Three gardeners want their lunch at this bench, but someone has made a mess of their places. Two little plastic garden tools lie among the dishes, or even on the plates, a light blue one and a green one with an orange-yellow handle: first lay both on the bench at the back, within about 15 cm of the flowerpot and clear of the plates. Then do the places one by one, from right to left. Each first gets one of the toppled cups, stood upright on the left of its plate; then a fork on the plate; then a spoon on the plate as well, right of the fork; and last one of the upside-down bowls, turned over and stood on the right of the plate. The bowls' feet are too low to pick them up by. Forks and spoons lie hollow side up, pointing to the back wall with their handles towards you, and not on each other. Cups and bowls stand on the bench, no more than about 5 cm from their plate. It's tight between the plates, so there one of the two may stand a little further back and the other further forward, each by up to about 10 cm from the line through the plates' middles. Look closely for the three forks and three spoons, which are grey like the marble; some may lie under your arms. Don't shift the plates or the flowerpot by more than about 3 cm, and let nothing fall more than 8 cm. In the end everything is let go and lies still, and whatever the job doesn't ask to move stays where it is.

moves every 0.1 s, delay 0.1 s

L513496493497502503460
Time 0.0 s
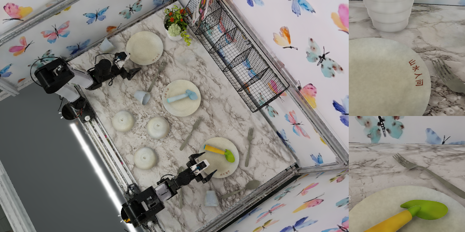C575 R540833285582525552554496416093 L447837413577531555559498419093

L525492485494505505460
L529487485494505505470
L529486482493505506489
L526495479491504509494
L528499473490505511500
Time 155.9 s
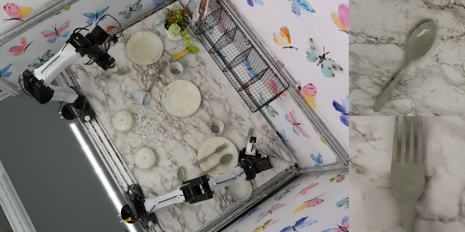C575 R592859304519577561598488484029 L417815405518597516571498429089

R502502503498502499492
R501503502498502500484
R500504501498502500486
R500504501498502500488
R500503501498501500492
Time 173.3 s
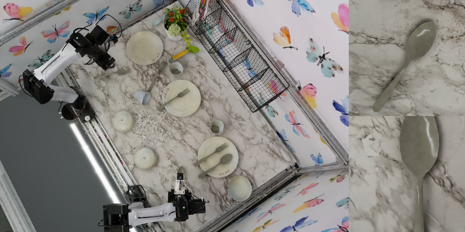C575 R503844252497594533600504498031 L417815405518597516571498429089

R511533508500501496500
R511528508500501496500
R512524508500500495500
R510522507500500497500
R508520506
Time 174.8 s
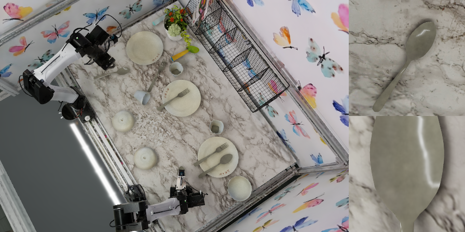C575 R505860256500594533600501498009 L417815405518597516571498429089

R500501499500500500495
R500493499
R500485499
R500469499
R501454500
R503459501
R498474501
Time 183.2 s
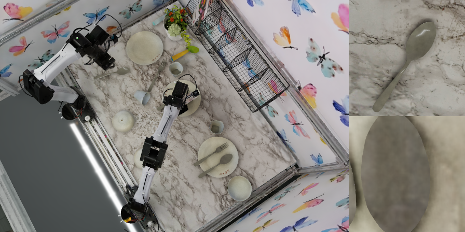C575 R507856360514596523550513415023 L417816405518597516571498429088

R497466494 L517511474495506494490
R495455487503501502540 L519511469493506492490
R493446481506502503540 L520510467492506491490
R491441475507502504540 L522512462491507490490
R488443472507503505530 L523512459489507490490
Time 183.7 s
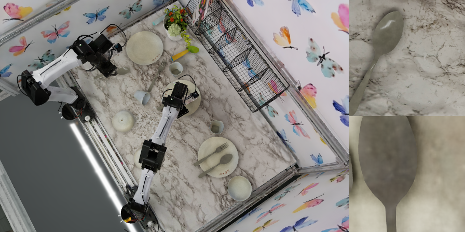C575 R504844353512596524550515414079 L423821391526596505561487422069

R487451470506503506520 L523511458488507491490
R487460466505503507506 L523510459488507491490
R485465464504503507500 L522510458487507492490
R484466463505503507500 L522510457487507492490
R483466464505503506500 L522508457487507492490
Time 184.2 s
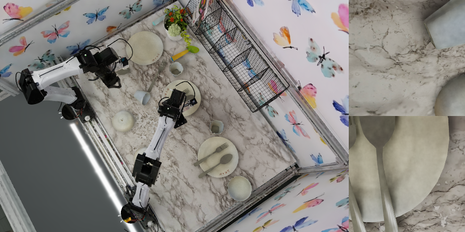C575 R499834342508596526546520414092 L430826377532594489551473418052

R482468463506502506500 L522507456486508493490
R481471463506502506500 L523506456486507494490
R481475463505502506500 L522507457486507495490
R481478463506503506500 L522509456486507497490
R480481462506503506500 L521510456486507498490
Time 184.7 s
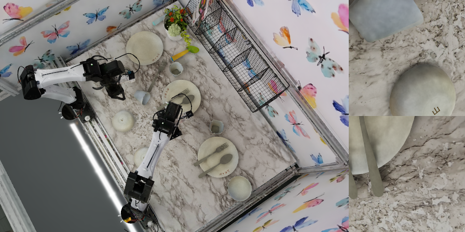C575 R492825325503596529542525413092 L437830359535589471538458418032

R480484462505503506500 L521509456486507499490
R480485464506503506500 L521508455486507499490
R480489464506502506500 L520508454486507500490
R479492463506502506500 L519507454486507501490
R479494464506502506500 L518507454486507502490
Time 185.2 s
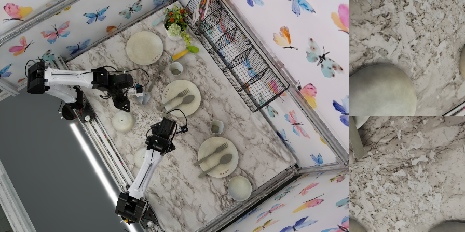C575 R485823311499595532539530413092 L443833344530585456530448420015

R479496465506503506500 L518507454487508502492
R479498466506503506500 L519504454487508501494
R479502466506503507500 L522501453487508501495
R479504467506502507500 L525499453486508501500
R479505468506502507500 L525500453487508501500
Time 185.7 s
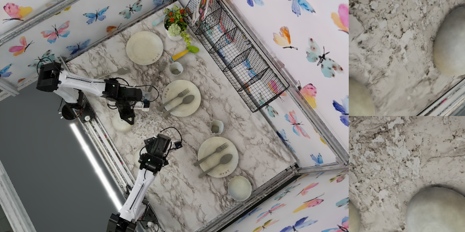C575 R477824296495593536534535413092 L448838328520580443525440424000

R479507468506502507500 L517498467490505500500
R479508469506502507500 L510496479493503499500
R480508472505502507500 L506494489495501499500
R484505480504501506500 L505495492496501499500
R486505484504501506500 L504495493496501500500
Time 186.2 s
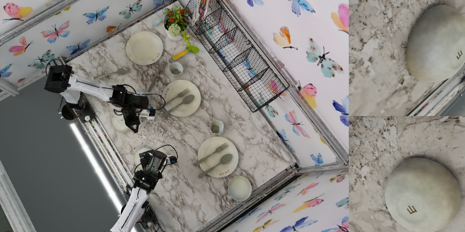C575 R471828284492591541530542414092 L452839322517576438522435427000

R488505485503501506500 L504496493496501500500
R488505485503501506500 L503497494497501500500
R489503487503500505500 L501499496
R489503489503499505500 L500500497
R489503490502499504500
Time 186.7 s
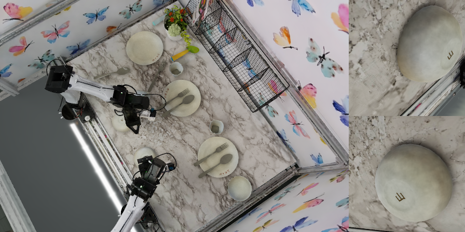C575 R468830279490589544525545414092 L453838320517574435522433429000

R490503491502498504500
R490503491502498504500
R491503491502499504500
R491502493502498503500
R492501496502498502500
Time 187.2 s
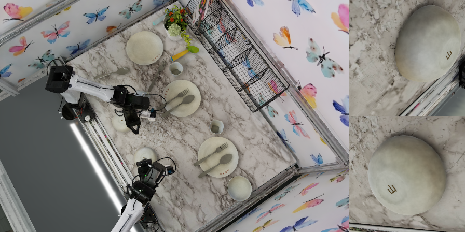C575 R467831276488589545524546415092 L453838320517574435522433429000

R494500498502498502500
R494500499502498502500
R495501499501498502500
R495501499501498502500
R496500499
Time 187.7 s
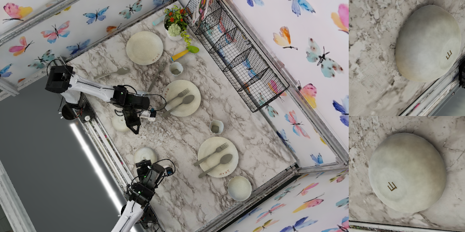C575 R466831276488588546524547415092 L453838320517574435522433429000

R497499499
R498499499
hold
hold
hold
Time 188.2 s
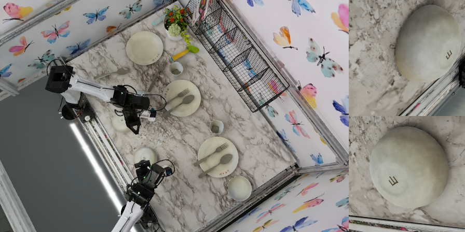C575 R465831276486587546525548416092 L453838320517574435522433429000

hold
R499514506 L503512494
R497528512 L505525488
R496535517 L506533485
R500533522502502498500 L505538485
R504528526504504497500 L506535488
R506524526505504496500 L507530489501498498500
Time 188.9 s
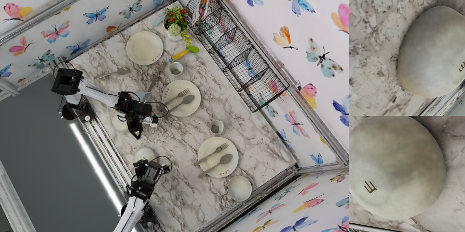C575 R461845278481589542525546415092 L454848313514574434521433429000

R507515523506504496500 L506521494501498498500
R508510519506504496500 L505519495501498498500
R508507516505503496500 L503518496
R507508512504503496500 L500519496
R506506510503502497500 L498517498
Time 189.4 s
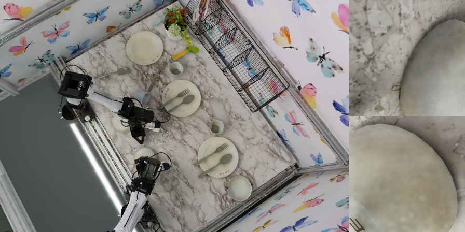C575 R462852282483588544524547415092 L457855309516573434520432429000

R505506509503502497500 L498515499
R504506508502502497500 L499514499
R504506507502502498500 L498515499
R504504506502502498500 L496514501
R505504506502502498500 L496513503
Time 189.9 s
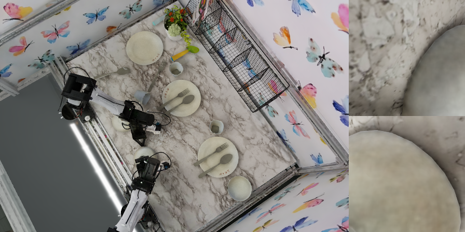C575 R462854283483588545524548416092 L458858307516573434520432430000

R504506505501502498500 L496513504
R504506504 L495512505
R503505502 L494511505502498502500
R503504501 L494509505
R502504500 L494508505
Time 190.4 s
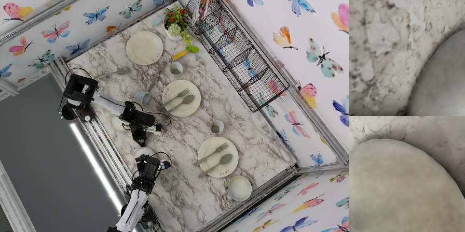C575 R462854284484586548524550417092 L458859307517573434520432430000

R502505499 L494508504
R502504499 L494508504
R502505499 L495506504
R502505498 L496505503
R501505497 L495505503
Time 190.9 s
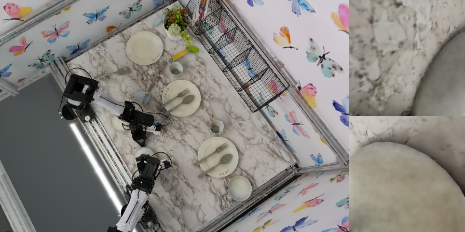C575 R463854285485586549524551417092 L458860307518573434520432430000

R501505496 L495505504
R500505496 L495505503
R500505496 L495505503
R500500501500500499500 L495504503
R499496505502500500500 L495504502
R498494510505500500500 L495504502
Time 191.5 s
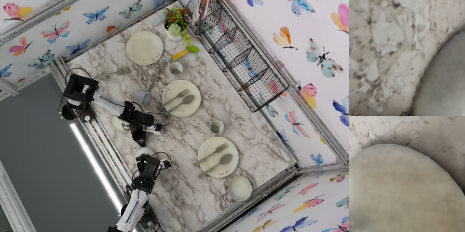C575 R463854285485586549524551417092 L458860307518573434520431430000

R498493515507500501500 L496504502
R498494513506500501500 L496503502
R498495514505500500500 L496503502
R498493517506499500500 L496503502
R498492518506499500500 L497503502
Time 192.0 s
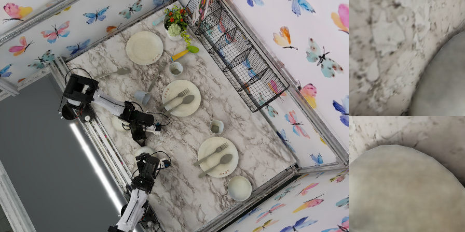C575 R462854287486586550523552418092 L458860307518573434520431430000

R498491521507498500500 L497503502
R497490523507498500500 L497503501
R497489526508497500500 L497503501
R497488528508497500500 L497503501
R497487527510497500500 L497503501
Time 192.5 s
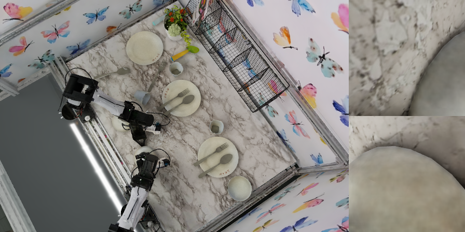C575 R462854287487588546523548415092 L458860307518573434520432430000

R497487526511497500500 L497503500
R498487525511497500500 L496504499
R498487525511497500500 L497504499
R498487525511497500500 L497503499
R498487525511497500500 L497503499
R498487525511497500500 L497503499
R498487525511497500500 L497503499
R497483529513497500500 L497503499
R497478533515497500500 L497503499
R497474532515497500500 L497503498
R497470532515497500500 L497504498
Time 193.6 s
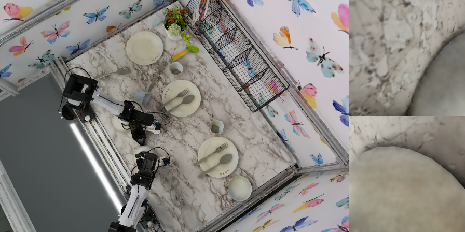C575 R462854288487588546523548415093 L458860308518574435522433429000

R497464532514497501500 L497504498
R497459532513496501500 L497504498
R498460532514497501500 L497504498
R498464532515497500500 L497504498
R498468531515497500500 L497504498
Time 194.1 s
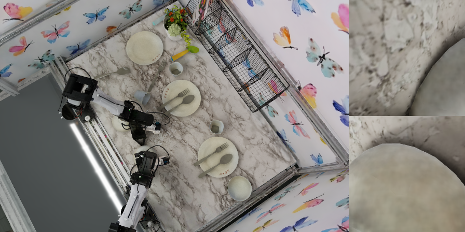C575 R461852288486589543523546414093 L458860308518574435522433429000

R499468532516497500500 L497504498
R500468532516498500500 L497504498
R500469532516498500500 L497504498
R500471531516498500500 L497504498
R500472531516498500500 L497504498
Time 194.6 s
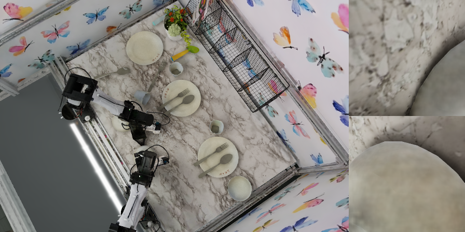C575 R461851288486589543523545414093 L458860308518574435522433429000

R500472531516497500500 L497503498
R500468533517497499500 L497504498
R500464535517497499500 L497504498
R500460536518497499500 L497504498
R500458536518498499500 L497504498
R500457537519498499500 L497504498
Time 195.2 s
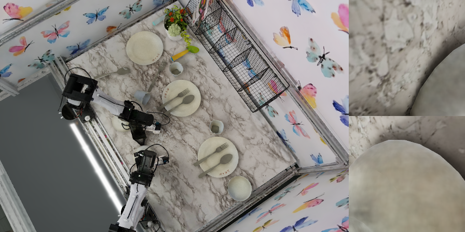C575 R461849289485589542523545414093 L458860308518574435522433429000

R500456537519498499500 L497504498
R500456537519498499500 L497504498
R500456536519498499500 L497504498
R500459532518498500500 L497504498
R499469521512498501500 L497504498
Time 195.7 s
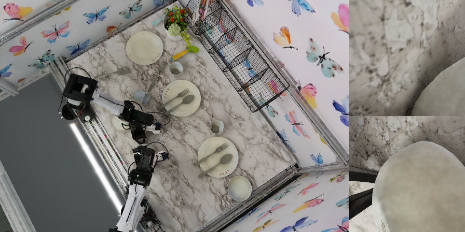C575 R461838296485583553525555420093 L458860308518574435522433429000

R497477513507499501500 L497504498
R497481509505500501500 L497504498
R497483507503500501500 L497504498
R497484505 L497504498
R497490501507501504492 L497504498
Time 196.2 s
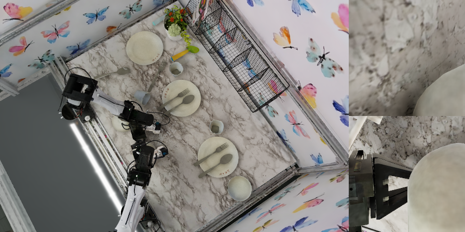C575 R460832300484579559525561425091 L458860308518574435522433429000

R496497497513501506492 L497504498
R498508491516501508484 L497504498
R500515488516501508484 L497504498
R501512492519500507484 L497504498
R500506497523499506484 L497504498
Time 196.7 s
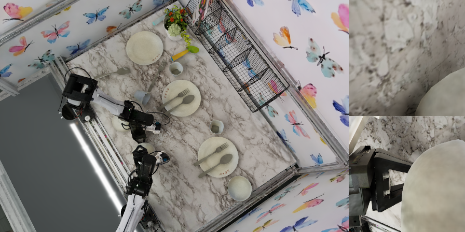C575 R460837295480566572515575436065 L458860308518574435522433429000

R498499503525497505484 L497504498
R497495508525496504484 L497504498
R496489514521496503484 L497504498
R496488516517497502484 L497504498
R496482521513498501484 L497504498
